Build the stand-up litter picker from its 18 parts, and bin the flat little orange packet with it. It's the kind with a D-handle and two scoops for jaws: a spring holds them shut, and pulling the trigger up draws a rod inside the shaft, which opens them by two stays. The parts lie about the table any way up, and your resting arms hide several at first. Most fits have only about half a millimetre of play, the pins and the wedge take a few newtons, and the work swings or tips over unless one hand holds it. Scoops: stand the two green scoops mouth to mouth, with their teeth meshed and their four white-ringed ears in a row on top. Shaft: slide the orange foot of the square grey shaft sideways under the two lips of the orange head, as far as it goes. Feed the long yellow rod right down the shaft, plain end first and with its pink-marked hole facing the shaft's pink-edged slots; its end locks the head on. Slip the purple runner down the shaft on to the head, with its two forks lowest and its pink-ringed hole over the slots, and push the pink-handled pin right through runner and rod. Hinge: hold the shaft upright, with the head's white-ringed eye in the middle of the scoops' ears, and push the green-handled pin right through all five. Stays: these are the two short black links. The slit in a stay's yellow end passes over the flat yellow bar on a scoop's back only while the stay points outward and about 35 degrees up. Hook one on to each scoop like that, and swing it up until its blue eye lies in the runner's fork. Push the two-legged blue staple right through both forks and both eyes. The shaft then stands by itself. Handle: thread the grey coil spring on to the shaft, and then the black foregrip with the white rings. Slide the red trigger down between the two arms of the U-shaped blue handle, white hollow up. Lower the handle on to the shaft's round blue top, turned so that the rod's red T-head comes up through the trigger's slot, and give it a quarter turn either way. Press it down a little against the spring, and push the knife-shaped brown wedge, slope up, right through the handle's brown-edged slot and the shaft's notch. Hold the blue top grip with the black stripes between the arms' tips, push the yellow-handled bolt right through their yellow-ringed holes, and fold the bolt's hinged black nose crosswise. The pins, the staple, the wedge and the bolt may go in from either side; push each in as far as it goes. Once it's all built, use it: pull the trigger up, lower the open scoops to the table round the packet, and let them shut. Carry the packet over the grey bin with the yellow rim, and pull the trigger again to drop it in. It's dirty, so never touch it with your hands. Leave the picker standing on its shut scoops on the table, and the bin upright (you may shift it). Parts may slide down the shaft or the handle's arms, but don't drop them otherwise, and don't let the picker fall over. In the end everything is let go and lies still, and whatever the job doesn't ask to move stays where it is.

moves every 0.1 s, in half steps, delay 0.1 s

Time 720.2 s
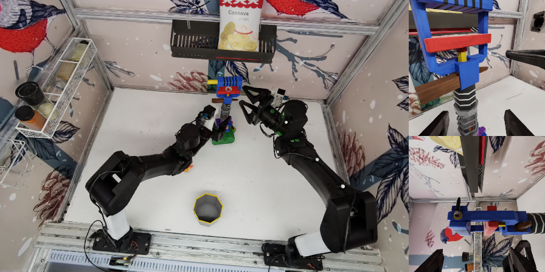C558 R534649385433499574499600500067 L520672383563498577577500437057

L495518515
L495518515
L496510510
L497502506
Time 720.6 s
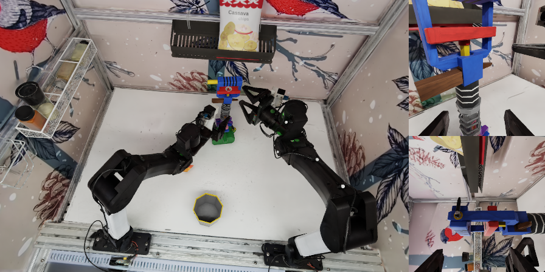C558 R534649385433499574500600501067 L519674385562500578578500438057

hold
hold
hold
hold
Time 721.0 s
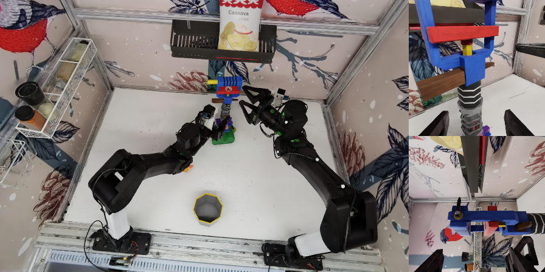C558 R534649385433499574500600501067 L519674386562500579579500438057

hold
L505500517
L512500533497500500500
L511500529
L514508526
L515516522494502503500
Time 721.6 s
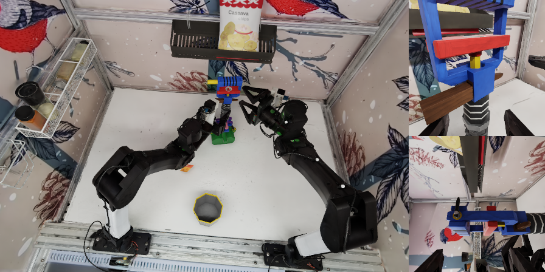C558 R534649385433500574500600500067 L520671391560497580580500440057

L519520523493502504500
L514522517493502504500
L514518512493502504495
L513516510494502503495
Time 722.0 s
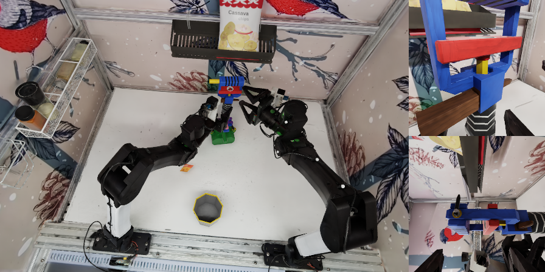C558 R534649385433500574500600500067 L522672394560497580580499440055

L514516512494502503500
L515514513494502503500
L515514513496502504500
L511512509496502504500
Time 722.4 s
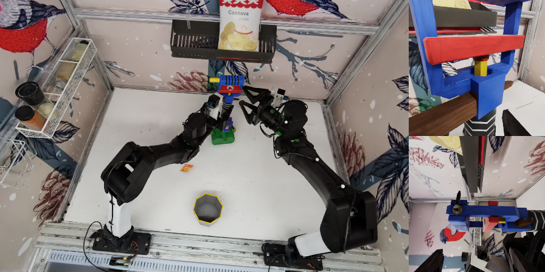C558 R534649385433500574500600500067 L524672397560498580580499440053

L508512503496502504500
L504512499496502504500
L504512499496502504460
L504512499497502503460
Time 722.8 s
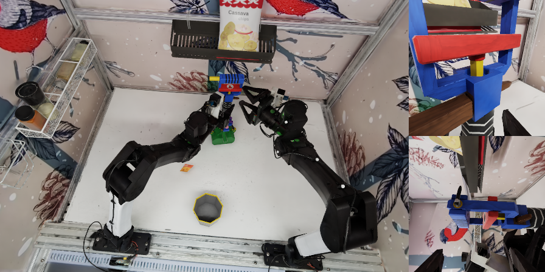C558 R534649385433500574500600500067 L524673397560498580580499440034

L504510499497502503466
L504510499497502503469
L504510499497502503469
L503510497497502503469
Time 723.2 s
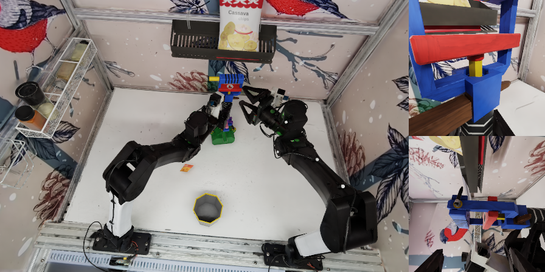C558 R534649385433500574500600500067 L524673397560499580580499440031

L503510497
L501510499
L501510499
L501510499
L501510499
L501508499
L501508499
L501508499
L501508499
L501508499
L501508499
L501506499
L500506500
L500506500
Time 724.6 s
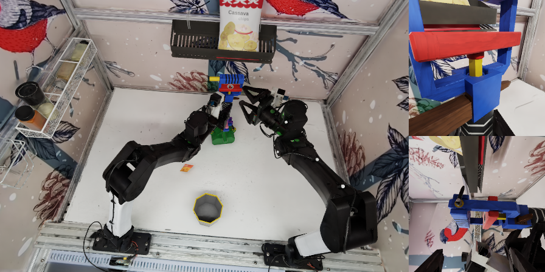C558 R534649385433500574500600500067 L524673397561499580580499439031

L500506500
L500504500
L500504500
L500504500
L500504500
hold
L500504500
L500504500
hold
L499506493501500499490
L497506489
L496506484506500497490
L493506481506500497490
L492504486
L492504491
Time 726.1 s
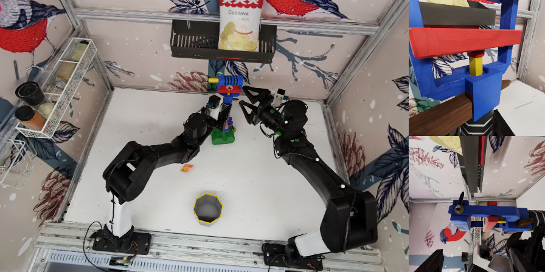C558 R534649385433500574500600500067 L524674396561497579579499439031

L494502494503498500514
L494502494501498501510
L494502494501498501509
L496488496506498497500
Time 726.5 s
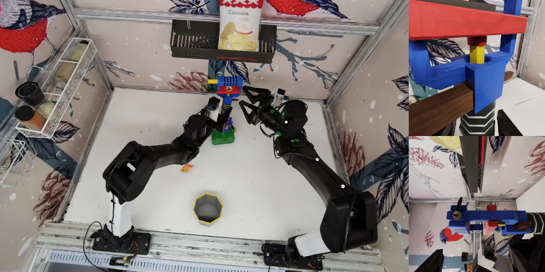C558 R534649385433500574500600500067 L523678395561501579579499439041

L497472497510498493500
L499468499510498493500
L499470499507498493500
L499478499503500497500
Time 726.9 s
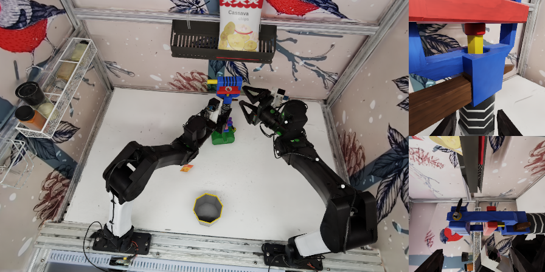C558 R534649385433500574500600500067 L523677395561500579579499439041

L499484499
L499488499497500500500
L499488499
L499488499
L499484499
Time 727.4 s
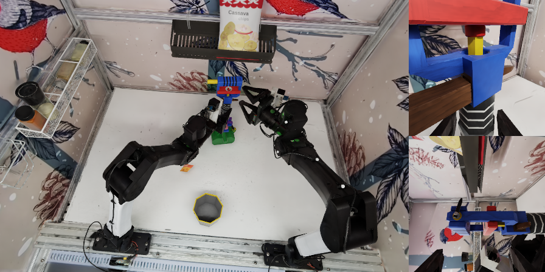C558 R534649385433500574500600500067 L523677395561500579579499439041

L499484499
L499482499
L499478499
L500478500
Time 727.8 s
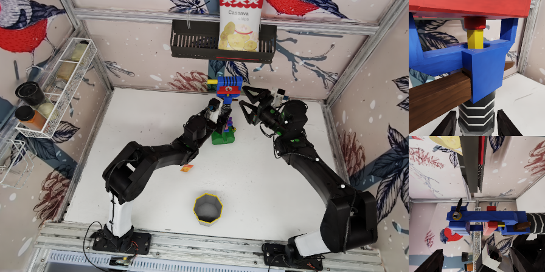C558 R534649385433500574500600500067 L523678395561502579579499439041

L500482500
L501488501
L501494501
L501496501
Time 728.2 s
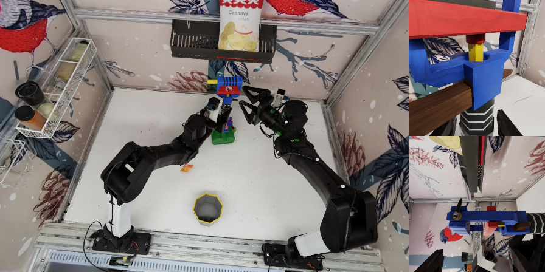C558 R534649385433500574500600500067 L523676395561501579579499439041

hold
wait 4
L501498504
L501496510
L504496513501502501500
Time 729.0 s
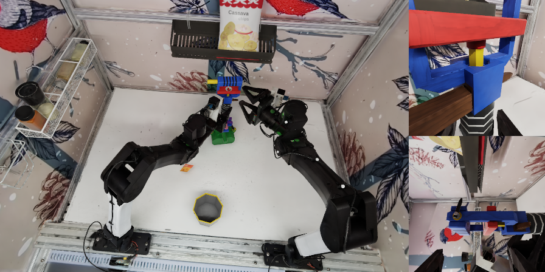C558 R534649385433500574500600500067 L523674395561500579579499439041

L504500513
L504508510
L504514507
L503514506
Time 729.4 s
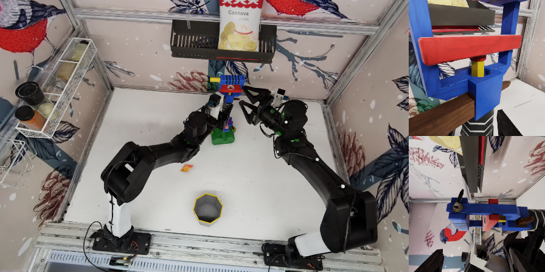C558 R534649385433500574500600500067 L524672396561499579579499439041

L504514504
L504514504
L504514504
L503514503
L501514504
L501514504
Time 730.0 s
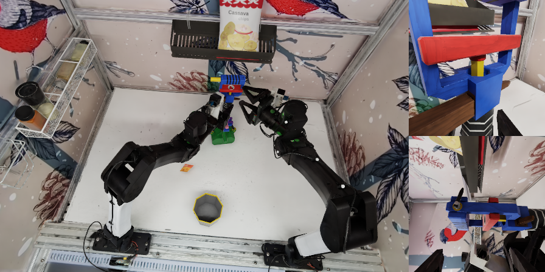C558 R534649385433500574500600500067 L525673396562500579579499438041

L500510503
L497506503
L497504503
L496502501
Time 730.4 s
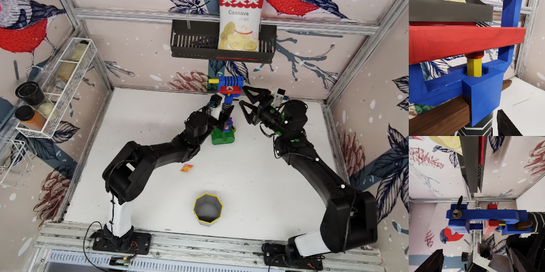C558 R534649385433500574500600500067 L525674396562500578578499438041

L496502501
L496502501
L496502501
L497504500
L497504500
hold
L499504501
L500504500
L500504500
L499506499
L499508499
L499508499
L499508499
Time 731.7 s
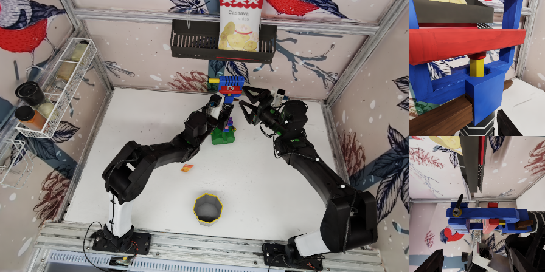C558 R534649385433500574500600500067 L525673396562499578578499438041

L499508499
L499508499
L499508499499502501460
L500506500500500500460
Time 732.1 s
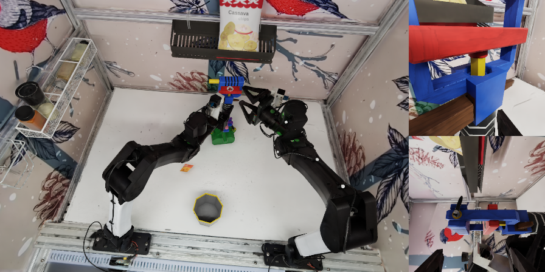C558 R534649385433500574500600500067 L525674396562500578578499438031

L500504500500500500469
L500504500499500501469
L500504500499500501469
hold
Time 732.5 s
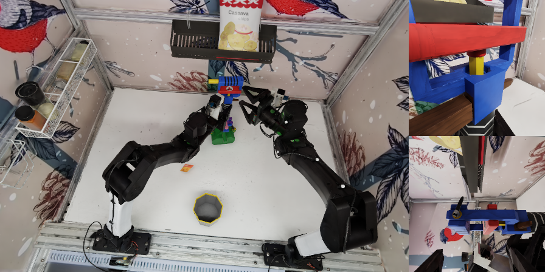C558 R534649385433500574500600500067 L524674396562499578578499438031

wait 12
R491500508
R484498515
R475498524499502499500
R471496525
R481498518
R487502518
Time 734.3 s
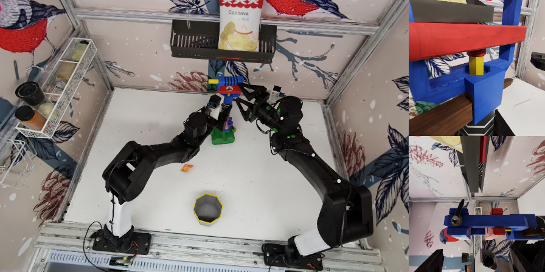C558 R530648388432499573500600501067 L524674396562499578578499438031

R488506517
R485504520
R486504514
R488504514
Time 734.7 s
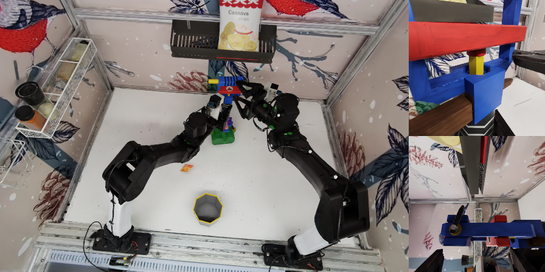C558 R529648391432500573500600500067 L524674396562499578578499438031

R488504514
R486504517
R487504512
R491504508
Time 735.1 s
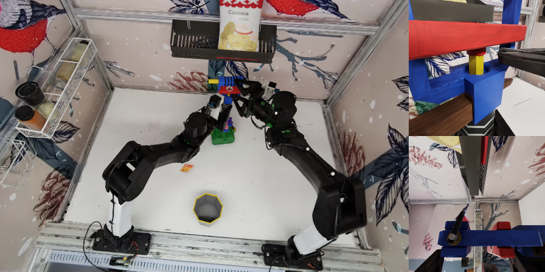C558 R527648392432500574500600500067 L524674396562500578578499438031

R494504506
R496504504
R496504504
R496504504
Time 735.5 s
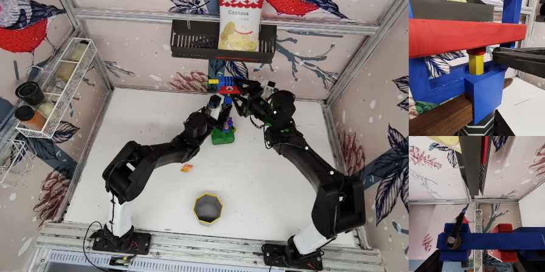C558 R527648393432500574500600500067 L524674396562500578578499438031

R497504503
hold
hold
hold
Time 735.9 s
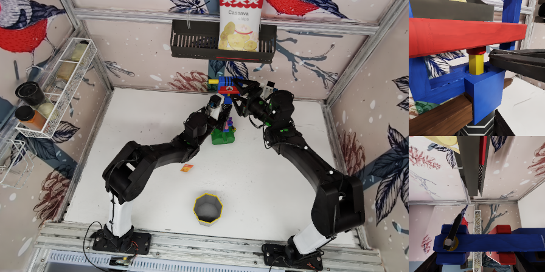C558 R527649393433501574501600500067 L524674396562500578578499438031

hold
hold
R500482497 L501480496
R499462496 L501462496
R489442480504506501500 L490440481503506500490
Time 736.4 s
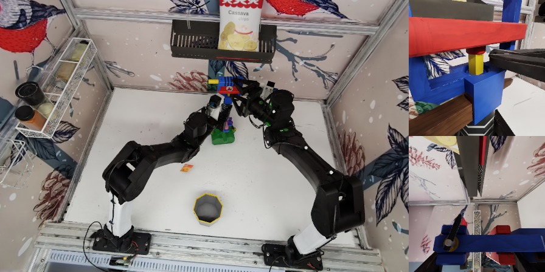C558 R526647393433501574501600499067 L524674396562501578578499438031

R480430464504510501500 L479420470506510497490
R463434444507518502500 L461422451507518496490
R456434428508524503500 L449422435511526492490
R470438437513522504500 L460424444516524488490
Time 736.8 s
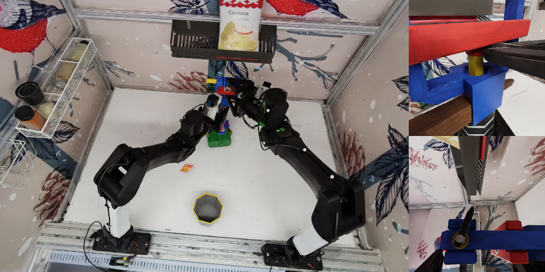C558 R519647389438507578504600494067 L519674391566508575575499434031

R473438434515526507500 L463424441517528486490
R474438433517530509500 L462424437519530485490
R481438440518526510500 L464424443519528485490
R480442439515528510500 L462422437520530483490
